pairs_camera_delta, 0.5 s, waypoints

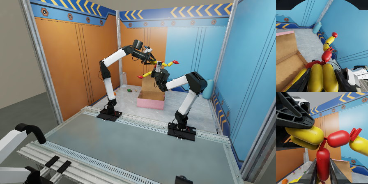R 156 -206 1108, -6 -71 70, 99 2 11, 25. L 130 -259 1076, 90 33 28, 37 -24 -90, 52. Camera 634, 0 -92 -39

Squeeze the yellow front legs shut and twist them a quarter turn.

R: position x=-1 y=+3 z=+2 rotation rx=-0.6 ry=+1.4 rz=-1.4 grip=-25 | L: position x=+0 y=+8 z=+3 rotation rx=+48.4 ry=+17.6 rz=+16.7 grip=-41
